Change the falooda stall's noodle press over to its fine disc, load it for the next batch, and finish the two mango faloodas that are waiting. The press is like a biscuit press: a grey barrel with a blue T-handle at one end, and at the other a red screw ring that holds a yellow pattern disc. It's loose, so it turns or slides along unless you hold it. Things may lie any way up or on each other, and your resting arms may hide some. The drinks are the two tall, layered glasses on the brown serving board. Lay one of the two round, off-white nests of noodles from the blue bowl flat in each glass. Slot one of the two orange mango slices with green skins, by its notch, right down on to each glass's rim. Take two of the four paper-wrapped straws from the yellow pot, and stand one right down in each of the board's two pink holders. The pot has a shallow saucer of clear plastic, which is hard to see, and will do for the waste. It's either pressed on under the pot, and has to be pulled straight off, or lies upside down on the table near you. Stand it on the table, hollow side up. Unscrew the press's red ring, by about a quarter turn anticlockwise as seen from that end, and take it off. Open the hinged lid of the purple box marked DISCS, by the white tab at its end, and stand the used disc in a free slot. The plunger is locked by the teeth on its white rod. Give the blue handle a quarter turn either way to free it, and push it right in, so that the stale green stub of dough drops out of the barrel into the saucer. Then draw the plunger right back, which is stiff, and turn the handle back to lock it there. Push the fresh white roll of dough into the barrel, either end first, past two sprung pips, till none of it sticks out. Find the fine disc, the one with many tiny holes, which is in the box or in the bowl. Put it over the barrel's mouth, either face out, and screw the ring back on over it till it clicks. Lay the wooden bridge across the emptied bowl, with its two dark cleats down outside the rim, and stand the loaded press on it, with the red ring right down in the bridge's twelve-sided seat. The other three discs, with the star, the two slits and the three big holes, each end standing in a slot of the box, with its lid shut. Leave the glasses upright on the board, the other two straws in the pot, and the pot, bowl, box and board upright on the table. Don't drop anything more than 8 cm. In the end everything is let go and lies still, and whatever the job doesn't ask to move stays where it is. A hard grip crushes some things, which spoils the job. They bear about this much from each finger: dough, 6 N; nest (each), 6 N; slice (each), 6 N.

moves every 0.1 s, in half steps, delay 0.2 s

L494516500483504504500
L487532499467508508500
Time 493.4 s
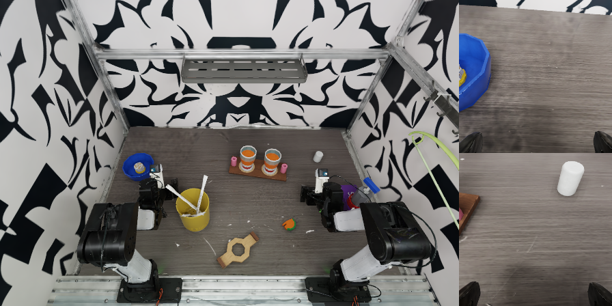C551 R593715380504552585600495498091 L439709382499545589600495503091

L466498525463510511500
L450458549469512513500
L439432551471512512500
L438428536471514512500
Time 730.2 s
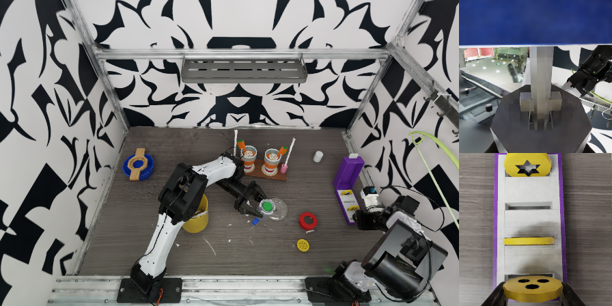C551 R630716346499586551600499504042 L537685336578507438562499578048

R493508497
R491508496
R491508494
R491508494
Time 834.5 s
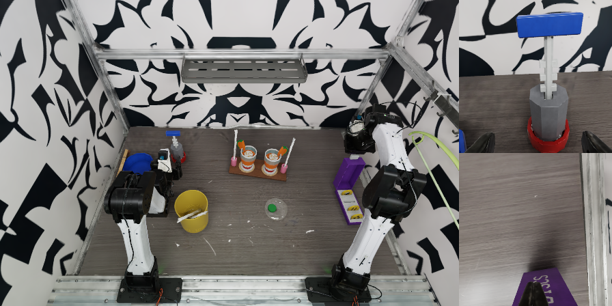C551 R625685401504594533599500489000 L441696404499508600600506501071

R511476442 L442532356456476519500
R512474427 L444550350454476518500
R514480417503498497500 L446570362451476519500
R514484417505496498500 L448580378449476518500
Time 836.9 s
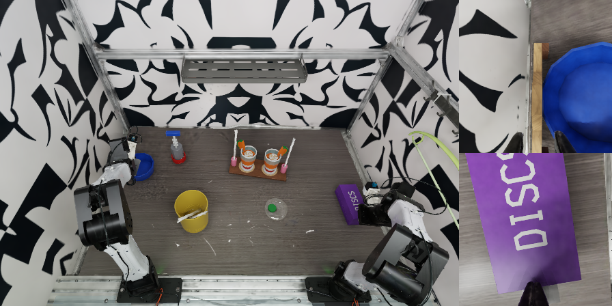C551 R628710342504595532599500488000 L396698394457568559586551504026

R494462483493510508500 L500514485490498498500
R496442477490520509500 L501508492
R462418498484516509514 L501504496
R425406511477510508514
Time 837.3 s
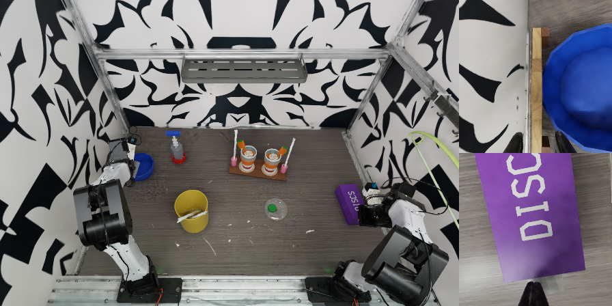C551 R627708341502596530599502487000 L395700392456572554586550503026

R394400516474502505530
R390404505475504503520
R410420488477508499517
R426432481480508496508
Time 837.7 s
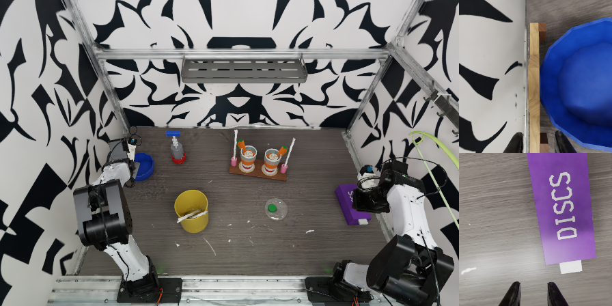C551 R615691346499597526599503489027 L395700391456573553587550503026

R448452479483508495500
R463462485487506495500
R485482490489506496500
R499492493491506494500
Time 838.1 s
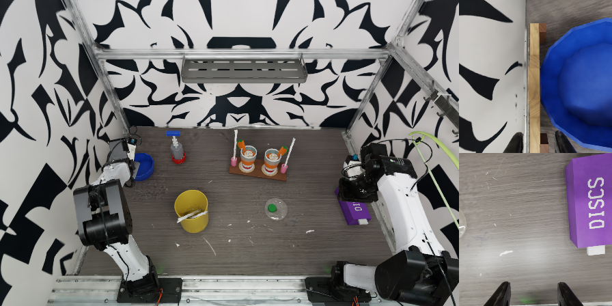C551 R601679346499598521600503492039 L395700391456573553587550503026

R508498497493506495500
R508498501495504496500
R507498505
R507498505
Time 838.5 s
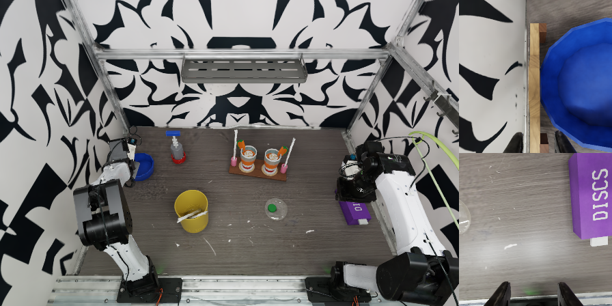C551 R599678345500598518600502491039 L395700391456573553587550503026

R505498504
R504498501
hold
hold
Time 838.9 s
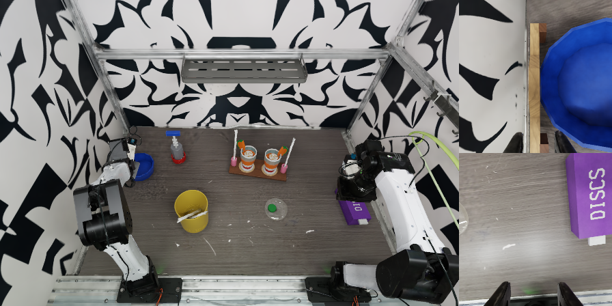C551 R600678345501599517599501490039 L395700391456573553587550503026

hold
hold
L492508510
L483518521503502499500
L479528526
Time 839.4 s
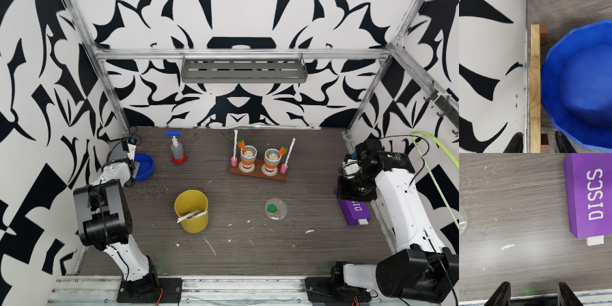C551 R600678345502599517599500489039 L395700391456572553586550503026

L480530524
L484526524501502498500
L486520524
L489518522
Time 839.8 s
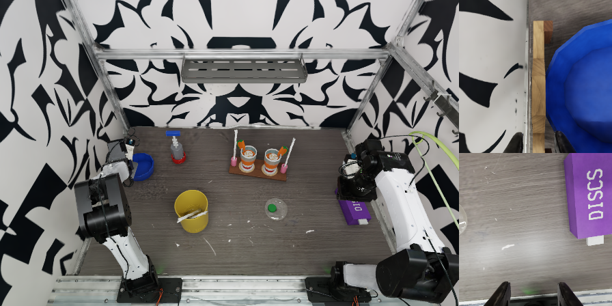C551 R600678345502599517599500489039 L391705394456573552587550503026

L492520514
L496514509
L500508506
L502502505
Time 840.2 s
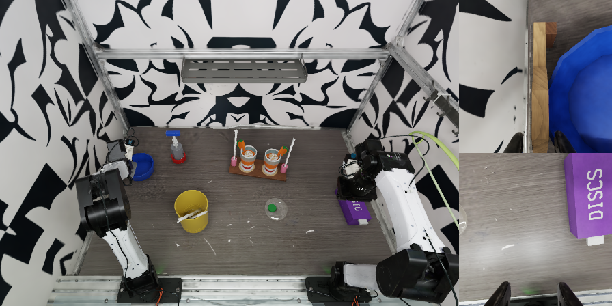C551 R600678345502599517599500489039 L389708397456573553587550503026

hold
L504502501
L504502500
L503502499
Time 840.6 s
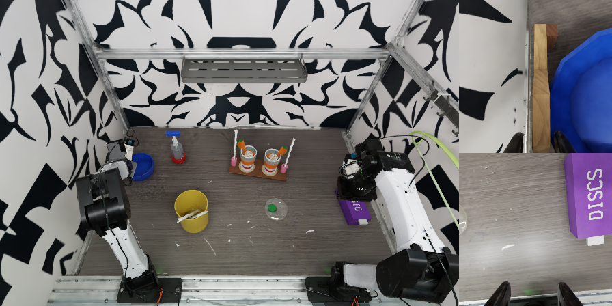C551 R600678345502599517599500489039 L389709398456572553587550504026

hold
hold
hold
hold
L501502498498498499473
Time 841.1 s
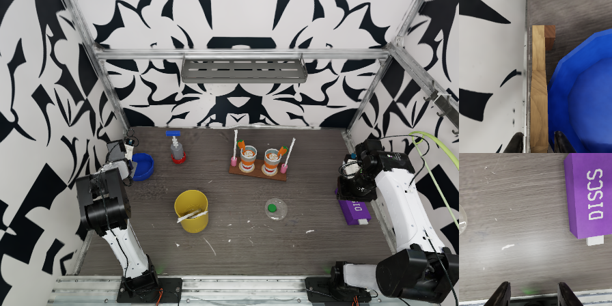C551 R600678345502599517599500489039 L389709398457572554587549503026

L501502498498498499473
L501502498498500499489
L501502498498500499489
L501502498498500499489
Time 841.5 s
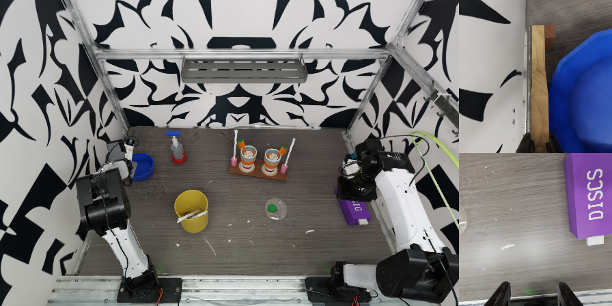C551 R600678345502599517599500489039 L389709398457573554587550503012

hold
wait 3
L499482497499498504490
L498462495497494507490
L501444496500492517490
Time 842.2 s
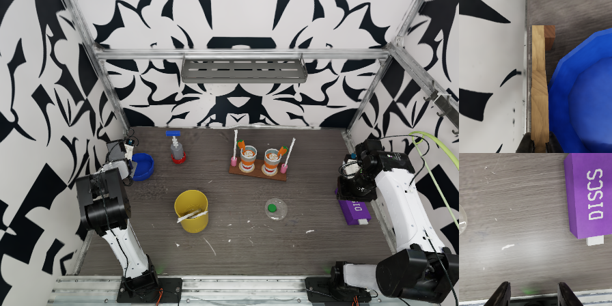C551 R600678345502599517599500489039 L389709398457573553587549503012

L504426500503492529490
L518416503506492539490
L526406506510494545490
L526408504513492548490
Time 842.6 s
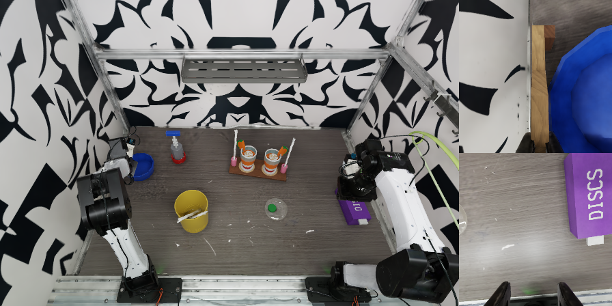C551 R600678345502599517599500489039 L390706397452572549584554502012

L522418500514488551490
L524436494511488552490
L530444495513488553490
L539462494513490548490
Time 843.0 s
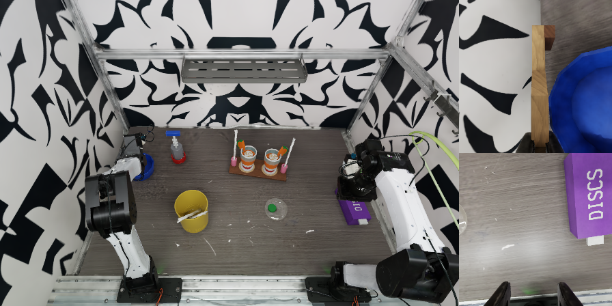C551 R600678345502599517599500489039 L396699399439561551571570502012

L547478495512492546490
L541496495508494538490
L535518495505494530490
L515526489502494522490
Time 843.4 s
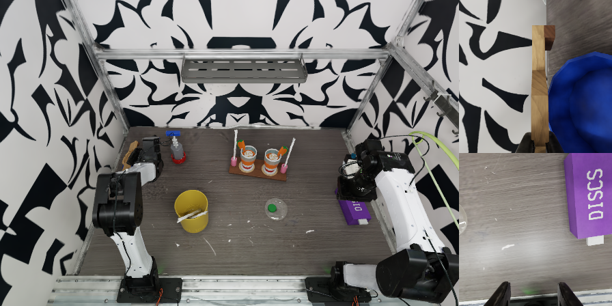C551 R600678345502599517599500489039 L405697400428546552555583502012

L503526486502492516490
L496508488504492510490
L497494492508494507490
L499490493508494507490
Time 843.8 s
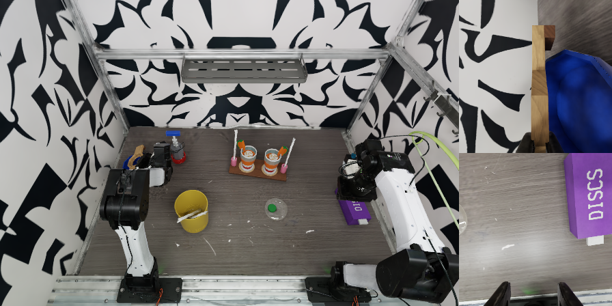C551 R600678345502599517599500489039 L409703400425541551548588499012

L499492491506496507490
L500494489504496506490
L500496489505496504490
L501494492503496503490
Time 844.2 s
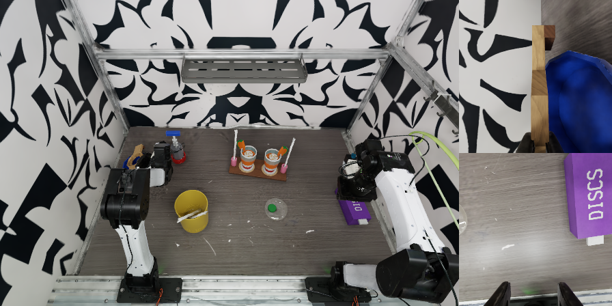C551 R600678345502599517599500489039 L408703400424540551546589501012

L501492496
L500492500
L500494500
L498496499
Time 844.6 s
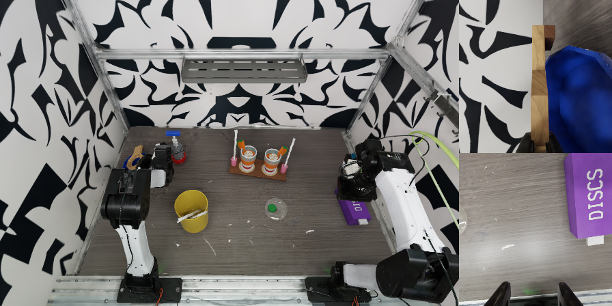C551 R600678345502599517599500489039 L409703399422538550545589502012

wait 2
L500500500502500501490
L499502502
L499506502504500501490
L501510503
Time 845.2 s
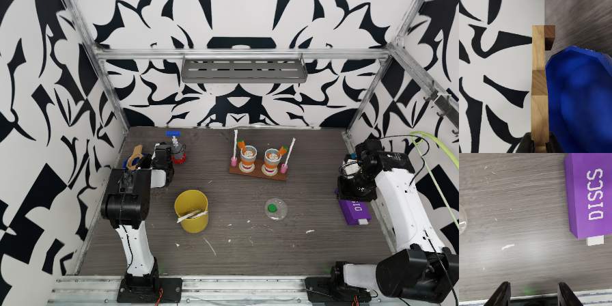C551 R600678345502599517599500489039 L409702399422537550544590503012

L502516501500500504490
L502520501
L503528499494500504490
L503532499492502503490
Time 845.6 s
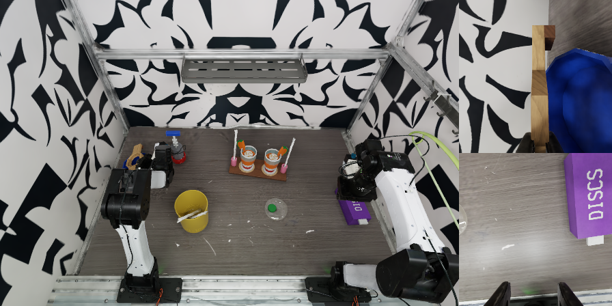C551 R600678345502599517599500489039 L408702399421535551544590506012

L503526499492502503490
L503520499495502502490
L502516501
L502514501
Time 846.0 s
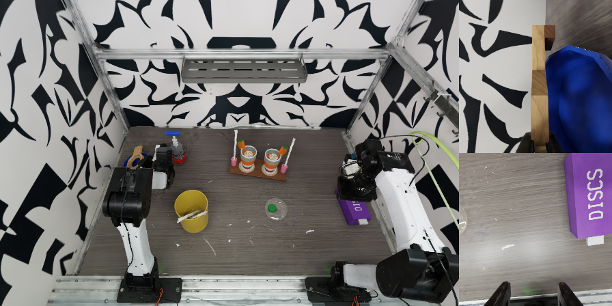C551 R600678345502599517599500489039 L409704399421535551543590505012

L503516499493502501490
L503516499493502501490
L503516499493502501490
L503512499
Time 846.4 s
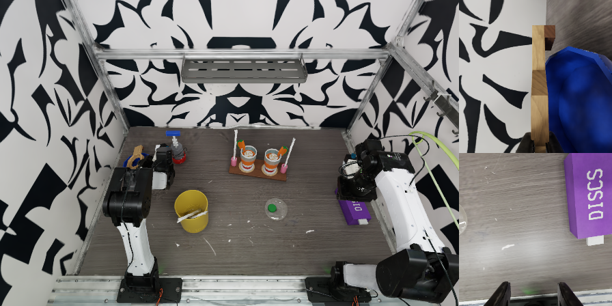C551 R600678345502599517599500489039 L409704399421534551543590506012

L500506500
hold
hold
L500504500
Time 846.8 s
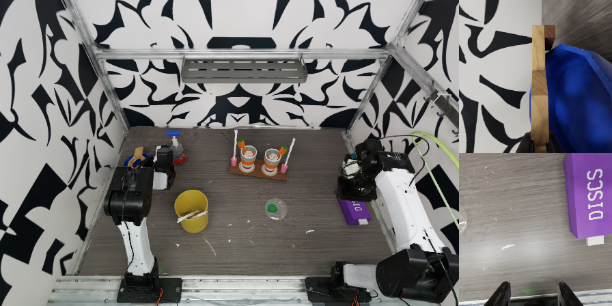C551 R600678345502599517599500490039 L409706399421535551542591503012

L500506500
L500506500500500500514
L500506500500500500511
L500506500500500500509
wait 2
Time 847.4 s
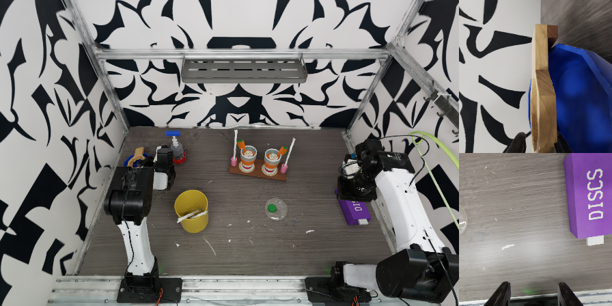C551 R600678345502599517599500490039 L409706399421535550542591503023

hold
L501500498
L499500497501498498500
L508500490
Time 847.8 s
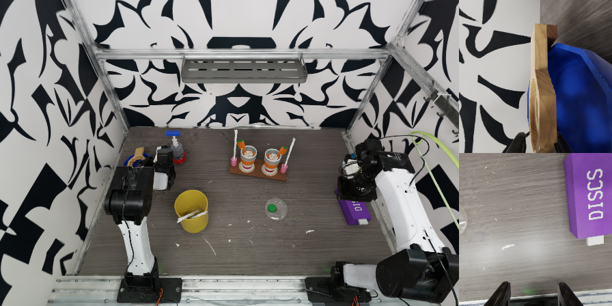C551 R600678345502599517599500490039 L409707399421535550542591503023

L517500485
L522504477498496499500
L525502471496496500500
L532482480502500494500
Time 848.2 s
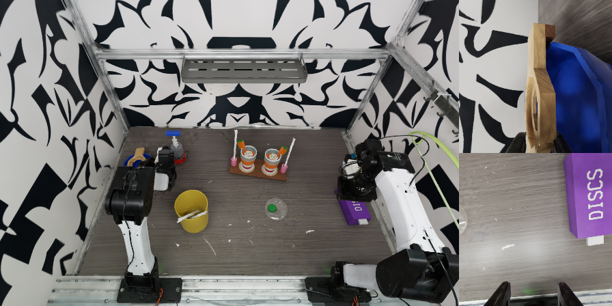C551 R600678345502599517599500490039 L410707398421535550542591502023

L544466487509506489500
L549452502524514477500
L547438517539518468500
L539438526549524459500
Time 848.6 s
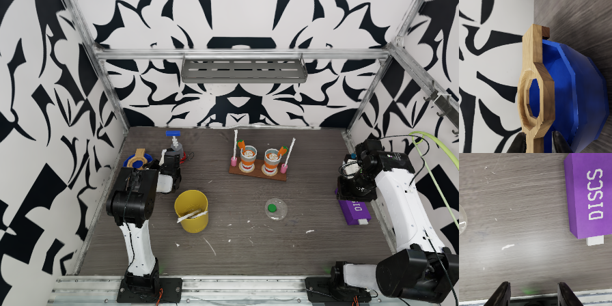C551 R600678345502599517599500490039 L416707396422536552543590503022

L535438536557528454500
L538446539561534451500
L540448544564538448500
L542456545562542447517
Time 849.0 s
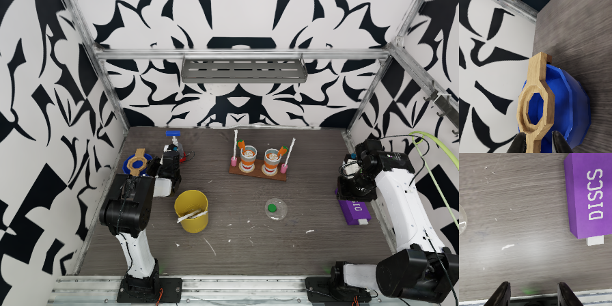C551 R600678345502599517599500490039 L422702398434536566558580513022

L547458545562546447517
L552464538560548449523
L553472530556550447514
L554484522550548447522
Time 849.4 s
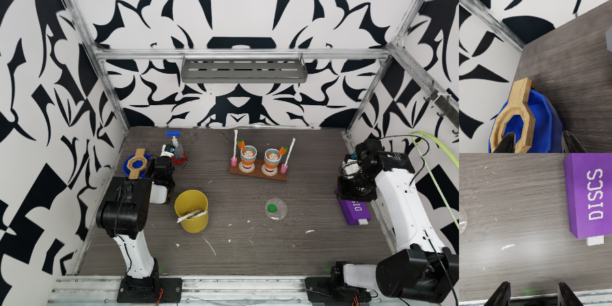C551 R600678345502599517599500490039 L426701402455531583577560519042

L553486513548546446515
L562486518544542444510
L568490523540538443500
L572496531535534445500
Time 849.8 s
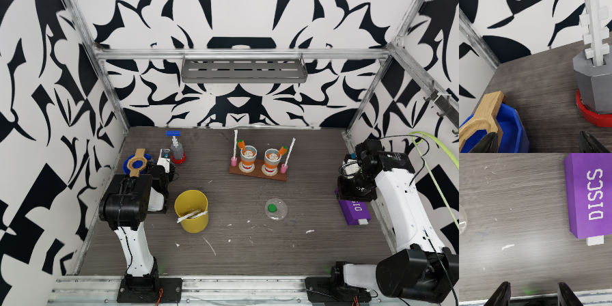C551 R600678345502599517599500490039 L432704403478522595592536513067

L571502533529530449500
L558496532525524460500
L552486527521520470500
L533476520517514479500
